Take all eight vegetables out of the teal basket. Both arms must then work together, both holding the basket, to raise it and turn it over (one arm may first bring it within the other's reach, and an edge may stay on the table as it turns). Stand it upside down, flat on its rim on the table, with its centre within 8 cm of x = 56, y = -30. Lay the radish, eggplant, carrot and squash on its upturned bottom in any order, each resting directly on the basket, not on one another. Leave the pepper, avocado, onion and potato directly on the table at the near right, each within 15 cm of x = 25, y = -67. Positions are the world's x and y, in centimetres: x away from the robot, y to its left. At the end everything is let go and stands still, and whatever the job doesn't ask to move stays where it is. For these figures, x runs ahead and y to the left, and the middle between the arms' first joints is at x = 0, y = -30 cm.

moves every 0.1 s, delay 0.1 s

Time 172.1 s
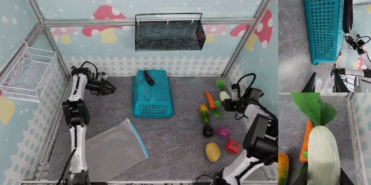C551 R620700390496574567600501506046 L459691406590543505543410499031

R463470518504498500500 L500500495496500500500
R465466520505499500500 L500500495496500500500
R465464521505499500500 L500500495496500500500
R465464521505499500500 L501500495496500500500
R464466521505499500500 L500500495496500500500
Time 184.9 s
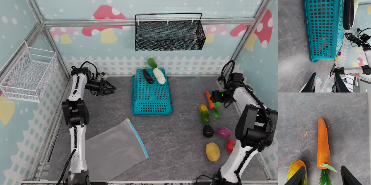C551 R612700397499588547600501501062 L459691405590543504543410501031

L501498498
L501497498
L500497498
R500508506505499500500 L501497498
R500517513509498500500 L501497498
R500528516510498500500 L501497498
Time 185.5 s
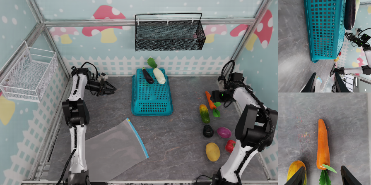C551 R612701399500587550600500501062 L459692405590543504543410501031

R499533516509497501500 L500497498
R499523515508497501500 L500498498
R498517513507498501500 L501499497
R498513512506498501500 L501500497
R498515509504498501500 L501500497
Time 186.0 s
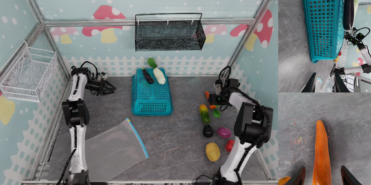C551 R613711403500584555600499502062 L459691405590543505543410500031

R497515504502498502500 L500500497
R496514502 L501500497
R496511501 L501499496
R496512501 L501498496
R495513500 L500499496
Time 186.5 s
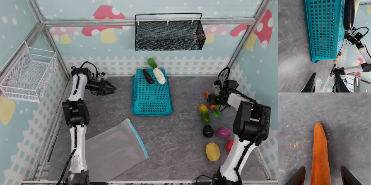C551 R613714405499583556600499502062 L459691406590543505543410500031

R495514500 L501499496
R495513500 L501499496
R496511500501499501495 L501499496
R496509499501499501495 L500498496
R496506498501499501490 L500498497
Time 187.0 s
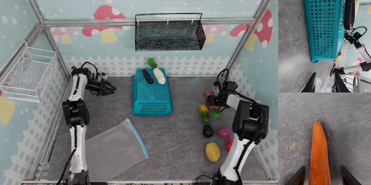C551 R613717405500583556600499502059 L459692405590543504543410501031

R497505498501499502490 L500498497
R497505497500499502490 L501497497
R496505497500499502490 L500497497
R496505498500499501490 L500497497
R497503499500499501490 L500497497
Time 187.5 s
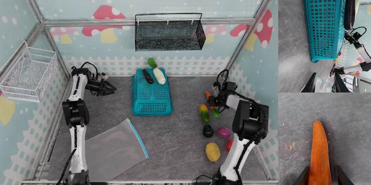C551 R613718405499583556600500503042 L459692405590543504543410501031

R499501500501500501490 L501497497
R499500500501500501490 L501497497
R499500500500500500490 L500498497
R499499500500500500490 L500498497
R500499500500500500490 L500498497
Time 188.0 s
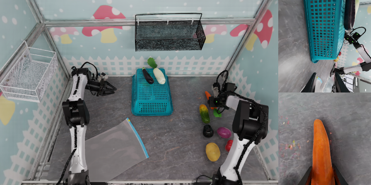C551 R612719405498583556600500503033 L459692405590543504543410501031

R501499500500500500495 L501498497
R500499500500500500495 L500498497
R500499500500500500495 L500498497
R500499500500500500505 L500498497
R500480500 L501498497
R500460500500499500500 L501498497
R500438500500498500500 L500498497
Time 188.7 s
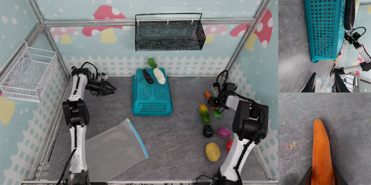C551 R612718405498584555600501503033 L459692405590543504543410501031

R500418501502497500500 L500498497
R499408500503495499500 L500498497
R498409496502495499500 L501498497
R491422491499494500500 L500498497
R484432487497494500500 L500498497
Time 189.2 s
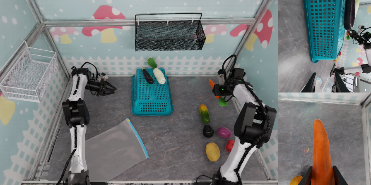C551 R612689409495581559600500508033 L459692405590543504543410501031

R473447485496495500500 L500498497
R466457485497495500500 L501499496
R456470486498495500500 L501500496
R455475488499497499500 L500500496
R458478491501499499500 L500500496
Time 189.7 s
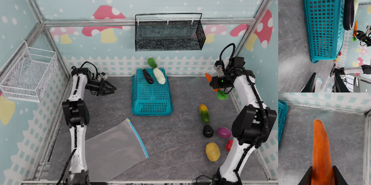C551 R599677408489583555599502517033 L459691406590543505543410500031

R461481493 L500500496
R463485493502502498500 L501500496
R464488494502502498500 L501500496
R464488496503502498500 L501500496
R465485498504502498500 L500500496
